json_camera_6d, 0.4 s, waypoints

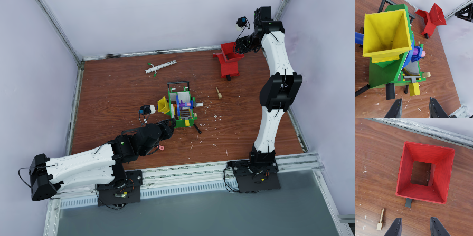R 301 -333 972, -19 -4 98, 93 -34 17, 30. L -32 17 827, 50 -48 72, 71 -25 -66, 29. Camera 936, -2 -46 -89
{"right": {"position": [0.301, -0.333, 0.972], "rotation": [-0.326, -0.940, -0.103, 0.926, -0.340, 0.168], "gripper": 0.030}, "left": {"position": [-0.032, 0.017, 0.827], "rotation": [-0.492, -0.843, -0.216, 0.710, -0.245, -0.660], "gripper": 0.029}}

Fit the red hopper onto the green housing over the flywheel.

{"right": {"position": [0.311, -0.337, 0.976], "rotation": [-0.302, -0.948, -0.103, 0.940, -0.314, 0.135], "gripper": 0.030}, "left": {"position": [-0.032, 0.016, 0.826], "rotation": [-0.501, -0.836, -0.223, 0.709, -0.249, -0.660], "gripper": 0.029}}
